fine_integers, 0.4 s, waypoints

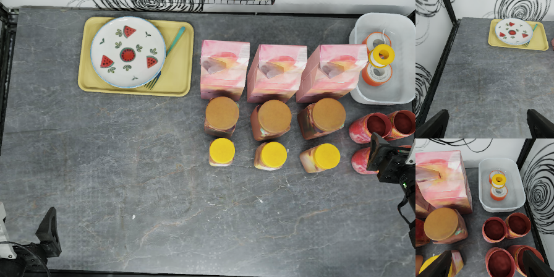R 382 -385 216, 76 -6 -65, -7 -100 1, 83. L 220 326 248, 78 8 -62, 10 -99 0, 90. Camera 277 3 865, 15 -1 -99, 2 -100 1
38165,-38471,21605,28203,-1002,12923,8320,22041,32603,24830,-27809,-1435,-13520,8964

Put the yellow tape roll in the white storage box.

32942,-36427,22385,28414,-1247,12669,8464,22038,32588,24841,-27811,-1406,-13514,9000
